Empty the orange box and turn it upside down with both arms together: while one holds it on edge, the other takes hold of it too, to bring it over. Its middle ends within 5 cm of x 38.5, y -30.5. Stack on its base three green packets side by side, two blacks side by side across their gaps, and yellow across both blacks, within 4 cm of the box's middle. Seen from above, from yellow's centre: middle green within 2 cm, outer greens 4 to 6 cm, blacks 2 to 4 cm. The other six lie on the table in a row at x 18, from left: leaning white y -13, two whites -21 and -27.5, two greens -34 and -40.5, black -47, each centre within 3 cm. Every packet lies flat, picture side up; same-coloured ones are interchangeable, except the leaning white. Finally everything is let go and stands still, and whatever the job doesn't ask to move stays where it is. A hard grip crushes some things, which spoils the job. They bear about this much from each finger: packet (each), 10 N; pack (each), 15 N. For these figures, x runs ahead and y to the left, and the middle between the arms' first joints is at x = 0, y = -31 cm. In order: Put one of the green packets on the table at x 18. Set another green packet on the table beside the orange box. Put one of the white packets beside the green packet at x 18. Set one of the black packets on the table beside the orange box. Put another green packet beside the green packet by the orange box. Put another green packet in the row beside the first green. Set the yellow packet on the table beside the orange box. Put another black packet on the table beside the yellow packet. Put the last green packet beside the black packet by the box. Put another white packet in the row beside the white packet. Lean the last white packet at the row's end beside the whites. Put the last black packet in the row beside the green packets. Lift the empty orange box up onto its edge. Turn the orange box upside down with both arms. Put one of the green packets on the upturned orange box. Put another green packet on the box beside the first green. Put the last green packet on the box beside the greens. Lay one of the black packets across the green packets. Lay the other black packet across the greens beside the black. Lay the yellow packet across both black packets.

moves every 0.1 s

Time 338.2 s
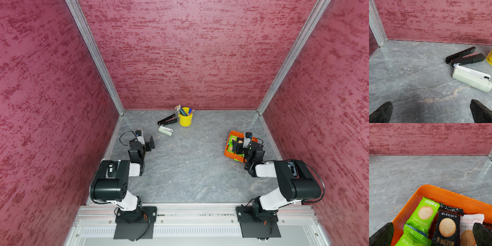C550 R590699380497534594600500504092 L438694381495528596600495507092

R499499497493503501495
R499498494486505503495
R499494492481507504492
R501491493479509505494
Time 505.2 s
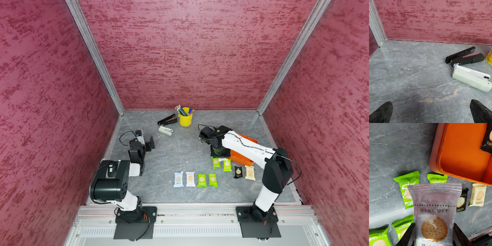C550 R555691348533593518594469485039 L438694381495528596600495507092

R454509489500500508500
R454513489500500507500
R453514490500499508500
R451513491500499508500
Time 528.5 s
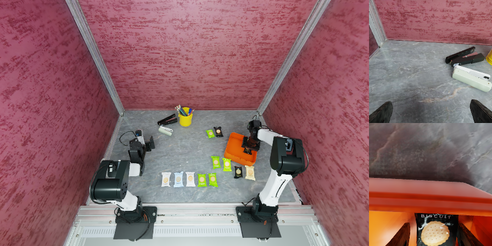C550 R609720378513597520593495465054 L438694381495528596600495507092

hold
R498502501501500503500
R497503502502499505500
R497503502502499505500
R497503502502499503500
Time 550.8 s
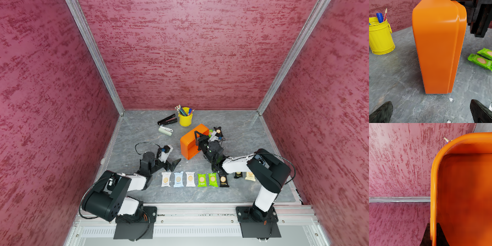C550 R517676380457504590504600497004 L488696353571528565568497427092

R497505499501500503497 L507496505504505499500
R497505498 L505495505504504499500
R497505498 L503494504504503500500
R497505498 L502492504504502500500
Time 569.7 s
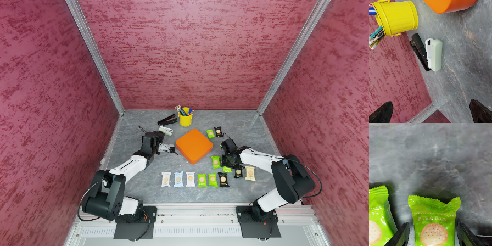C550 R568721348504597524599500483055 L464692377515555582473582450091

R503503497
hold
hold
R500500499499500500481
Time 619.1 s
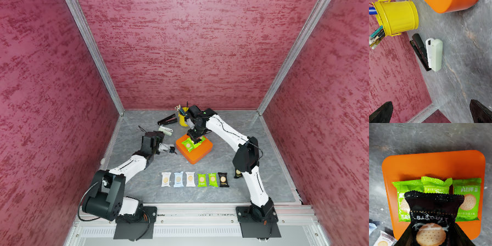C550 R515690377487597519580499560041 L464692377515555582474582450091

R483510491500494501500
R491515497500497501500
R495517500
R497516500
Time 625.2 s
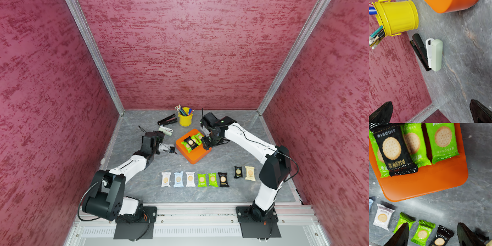C550 R537685359491598520592500540056 L464692377515555582474582450091

R537502486502514500500
R538507485502514500500
R537511485501514500500
R536516486501514500500
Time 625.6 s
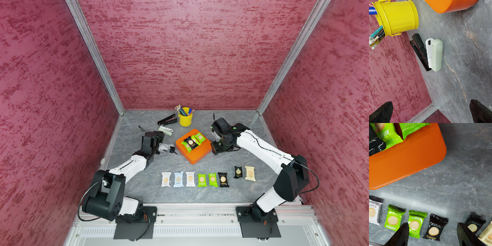C550 R548687353493597521596500529056 L464692377515555582474582450091

R534519487502514500500
R533521488502514500500
R532522488502513500500
R532522490502513500500
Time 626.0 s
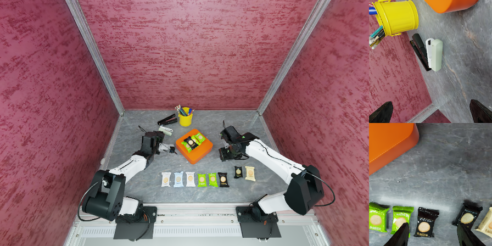C550 R561694346496598522599500515056 L464692377515555582474582450091

R531523490502513500500
R531524490502513499500
R531524489502513499500
R530522490502512499500
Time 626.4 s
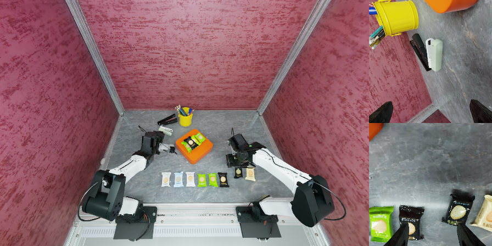C550 R571702340499597522600500503056 L464692377515555582474582450091

R522515495502509499500
R518513497502508499500
R515512499502507500500
R516513497501507499500
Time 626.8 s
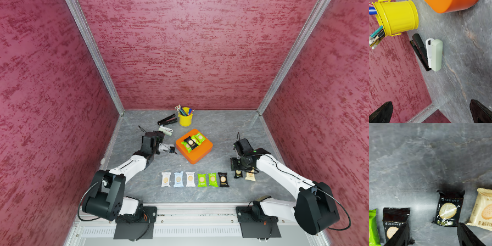C550 R577707337501597524600500495056 L464692377515555582474582450091

R514511497500506499500
R511509498500505499500
R510508498500504499500
R509507498500504499500
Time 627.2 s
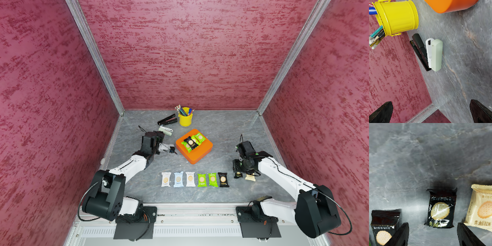C550 R580709336502597524600500491056 L464692377515555582474582450091

R509507498500504499500
R509507498500504499500
R509507498499503499500
R506505499
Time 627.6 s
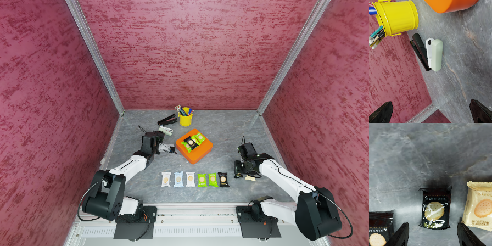C550 R582711335502597524599500488056 L464692377515555582474582450091

R504503500
R502502501
R502502500
R502502500
R503502500
R502502500
R502502500
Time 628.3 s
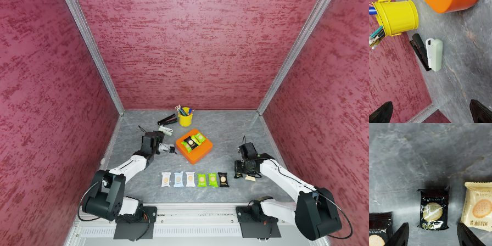C550 R583711335503597524599501487056 L464692377515555582474582450091

R501502500
R501502500
hold
hold
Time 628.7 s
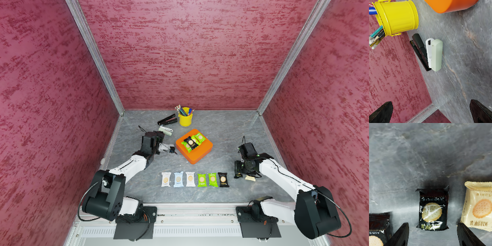C550 R583712335503597523599500487056 L464692377515555582474582450091

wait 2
R500508501501502500500
R501514501
R501518500500504500500
R501514500500504500500
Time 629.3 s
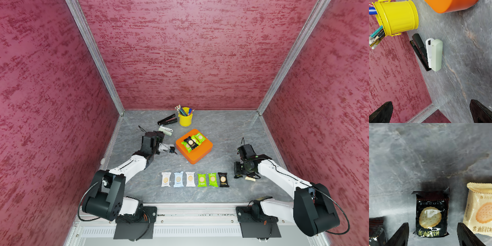C550 R584715335504597522599499486056 L464692377515555582474582450091

R500511502501503501500
R499509502502502501500
R499511501
R499511500
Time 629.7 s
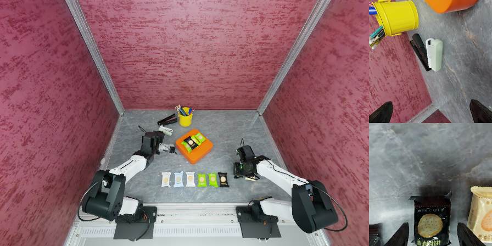C550 R584718335504597523599499486056 L464692377515555582474582450091

R499511500
R499510500
R499508500
R499505500
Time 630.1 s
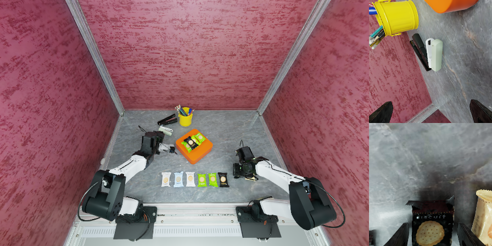C550 R584721335504597524599499486056 L464692377515555582474582450091

R499502499
R500502498
R500502497
R500502498
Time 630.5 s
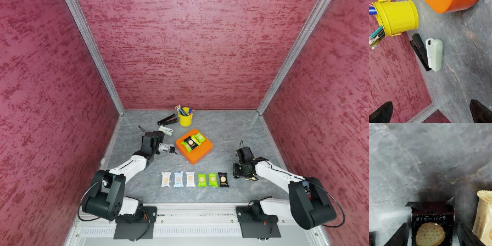C550 R584721335504597524599499485056 L464692377515555582474582450091

hold
hold
R500500500500501500481
R500500499500500500481
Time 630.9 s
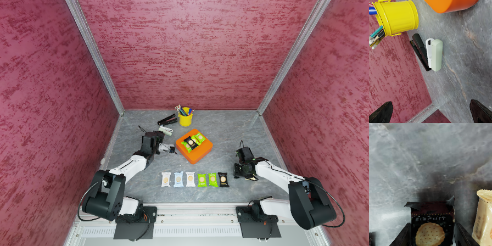C550 R584722335504597524599500484044 L464692377515555582474582450091

R500500499500500500490
hold
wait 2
R500488499
R500477500
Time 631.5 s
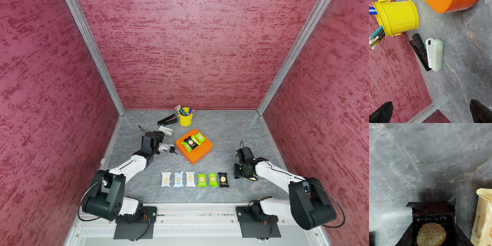C550 R584721334504597523599499484039 L464692377515555582474582450091

R500457500
R499440504
R499432503
R501433496
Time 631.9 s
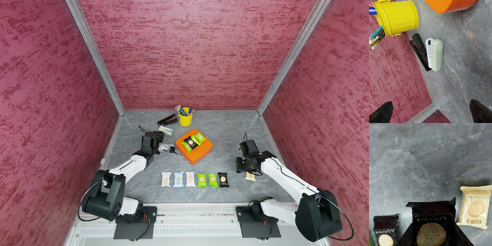C550 R583703338503596528599502484039 L464692377515555582474582450091

R502457490495500499500
R503479487494500499500
R503495488494500499500
R502497492496500499500
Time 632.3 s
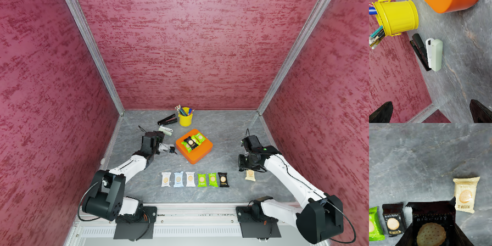C550 R583697336504597524599500484039 L464692377515555582474582450091

R501495498
R500495500
R500494502
R500495503
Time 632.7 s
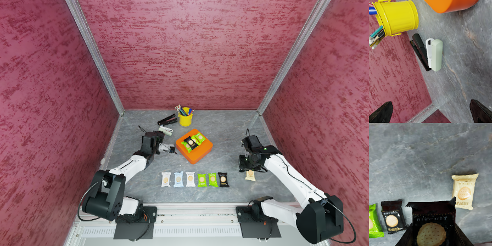C550 R584696335505597523599499484039 L464692377515555582474582450091

R500497503
R500499502
hold
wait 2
R488496509500495500500
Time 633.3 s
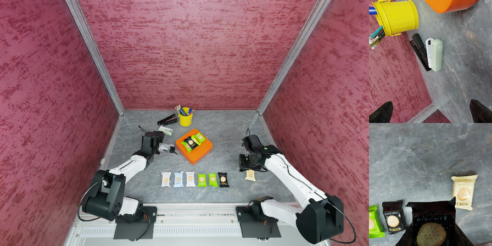C550 R584695335505597523599499483039 L464692377515555582474582450091

R477491518500490500500
R468488525501487500500
R464488526501485500500
R465489525500485500500
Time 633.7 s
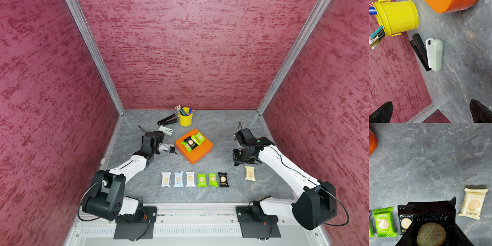C550 R575691343502597524600499495039 L464692377515555582474582450091

R467489525500485500500
R466489524500485500500
R465490523499484501500
R465491521498484501500
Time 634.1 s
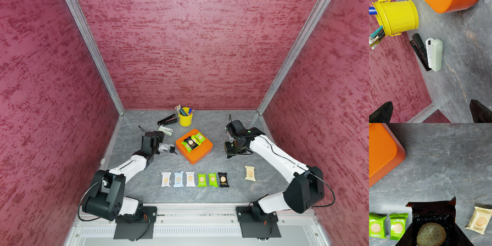C550 R564687353498597526600499508039 L464692377515555582474582450091

R464493521498483500500
R463495520498483500500
R463496520497483500500
R464499520497483500500
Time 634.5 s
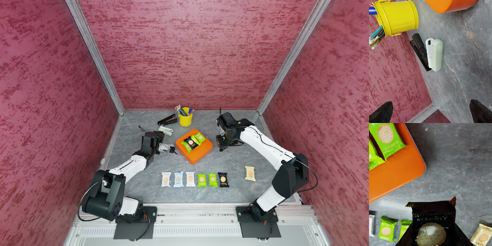C550 R553684363495597526597499523039 L464692377515555582474582450091

R463500521497482500500
R464502519497482500500
R462503519497483500500
R462505519497483500500
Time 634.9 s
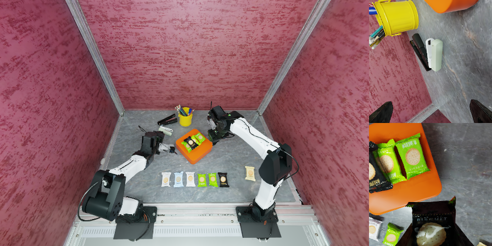C550 R542683372491597525593499537039 L464692377515555582474582450091

R462506519497483500500
R462508518497483500500
R462509518497483499500
R464510516496484499500
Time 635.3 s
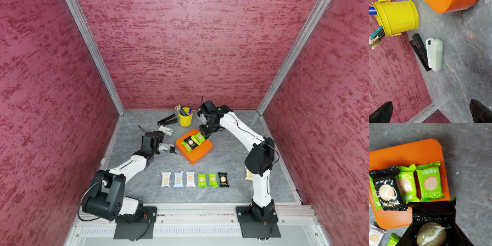C550 R531683382488596524587499550039 L464692377515555582474582450091

R468521512496483499500
R475529506495484499500
R484529499495486499500
R487528497496490500500
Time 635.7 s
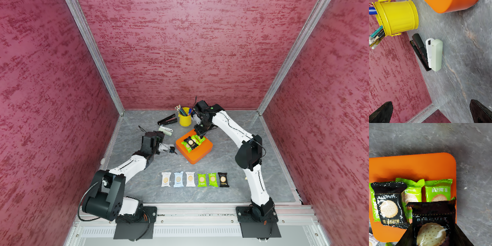C550 R525689386487597520580498560039 L464692377515555582474582450091

R489524497498493501500
R490525497499495501500
R491524496498496501500
R490516497499497502500
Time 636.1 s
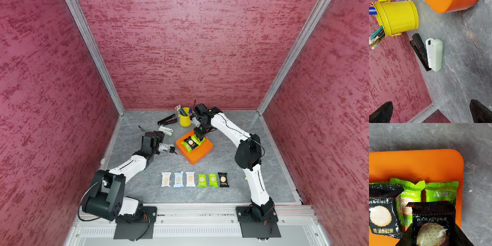C550 R525695385487597519579499562039 L464692377515555582474582450091

R490512498500497503500
R491513496499497502500
R492515495499497502500
R492512495499497502500
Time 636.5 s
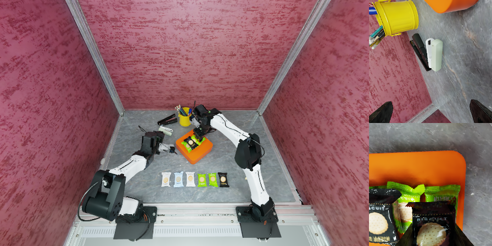C550 R525698386487597519579499562039 L464692377515555582474582450091

R492513495499497502500
R492510495500497502500
R492508495500497502500
R492505494499497502500
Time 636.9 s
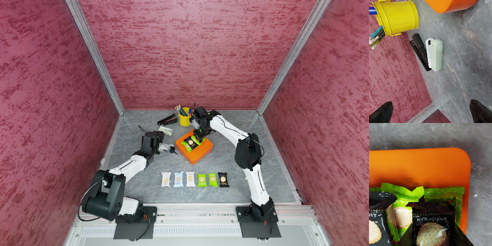C550 R525701386487597518579499562039 L464692377515555582474582450091

R492501495500497502500
R492501495500497502500
R492501495500497502507
R492501494499497502507
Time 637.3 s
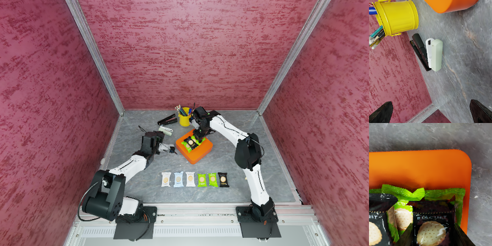C550 R524701386487597519578499562043 L464692377515555582474582450091

R493500494499498502505
R496499496
R498499498
R500498499
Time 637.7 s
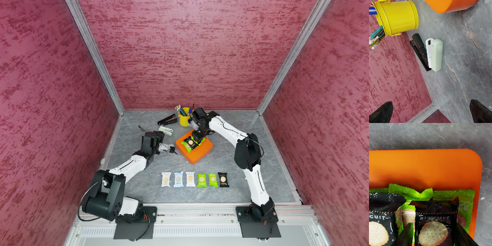C550 R523702385485597517577500563046 L464692377515555582474582450091

R500497500
R501497500
R501496501
R501496500
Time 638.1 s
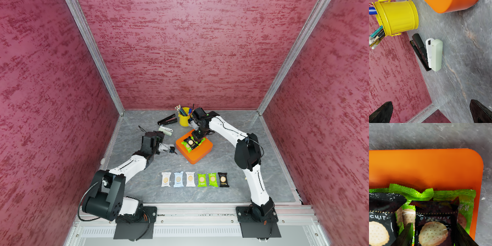C550 R523702384485597517577501563046 L464692377515555582474582450091

R501497500
R501498500
hold
hold
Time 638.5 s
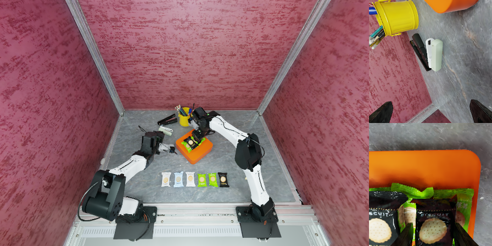C550 R523701384485597518577501563046 L464692377515555582474582450091

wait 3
R500488500
R500475501
R510458496500507500500
R521451491500513500500
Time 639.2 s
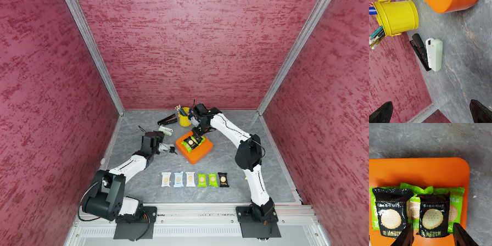C550 R522692385483597520578501562046 L464692377515555582474582450091

R534469478497515498500
R542479474498516498500
R546491474498516498500
R544497478499515498500
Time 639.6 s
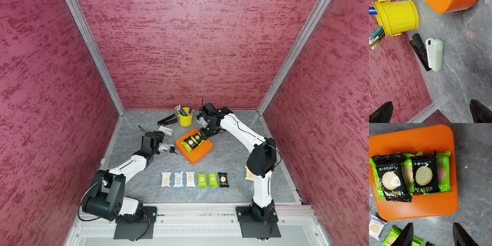C550 R534685375487597518585502552046 L464692377515555582474582450091

R539499483501515499500
R536499485502514499500
R535498485503513500513
R534498487503513500513
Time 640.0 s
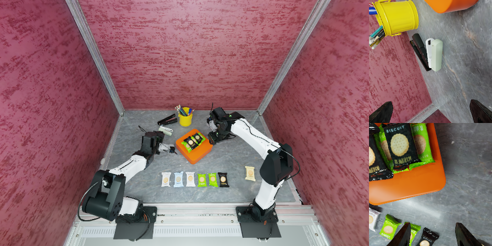C550 R546685367489598519591502542055 L464692377515555582474582450091

R536502485503513499507
R537506484502514499500
R537509483502514499500
R537511484502514499500
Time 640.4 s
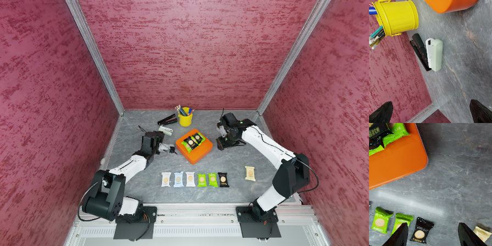C550 R558687359492598521595501531058 L464692377515555582474582450091

R536513485502514499500
R535516486502513499500
R535518486502513499500
R535519486502513499500
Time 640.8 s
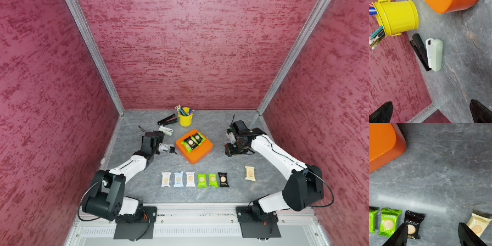C550 R569692351495598521598501519058 L464692377515555582474582450091

R535518486502513499500
R535517486502513499500
R535518485502513499500
R535518485502512499500
